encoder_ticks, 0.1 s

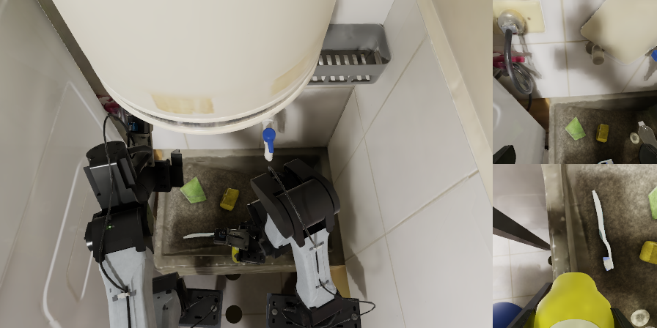R joints 30 120 19 31 -24 -55, 173 24 138, 6 50 -86, 100 -2 5, 57. L joints 19 45 43 -33 15 10, 273 201 478, 83 0 -56, 1 -100 1, 92. Camera -42 4 1097, 44 1 -90, 6 -100 1
2389,3418,2264,2397,1774,1419,57,2262,2559,2534,1672,2224,2162,92

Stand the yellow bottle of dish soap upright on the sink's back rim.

2400,3459,2261,2414,1787,1425,46,2262,2559,2534,1672,2224,2162,92
